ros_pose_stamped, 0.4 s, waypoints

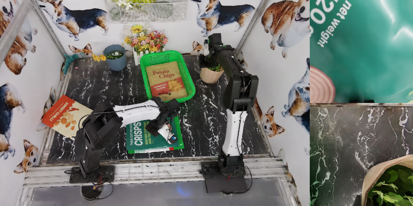R 566 -294 117, 50 2 -86, 2 -100 -1, 7. L 188 2 36, -4 5 -100, -71 70 6, 7. Camera -133 23 868, 51 -2 -86, -4 -100 0
right_pose: {position: {x: 0.5663, y: -0.2935, z: 0.1165}, orientation: {x: -0.965, y: -0.011, z: -0.261, w: 0.006}}
right_gripper: {position: 0.0067}
left_pose: {position: {x: 0.1883, y: 0.0021, z: 0.0359}, orientation: {x: 0.383, y: -0.923, z: -0.030, w: 0.007}}
left_gripper: {position: 0.0068}

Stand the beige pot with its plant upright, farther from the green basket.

right_pose: {position: {x: 0.5627, y: -0.2944, z: 0.1458}, orientation: {x: -0.961, y: -0.008, z: -0.278, w: 0.005}}
right_gripper: {position: 0.0000}
left_pose: {position: {x: 0.1921, y: -0.0121, z: 0.0332}, orientation: {x: 0.375, y: -0.927, z: 0.002, w: 0.001}}
left_gripper: {position: 0.0300}
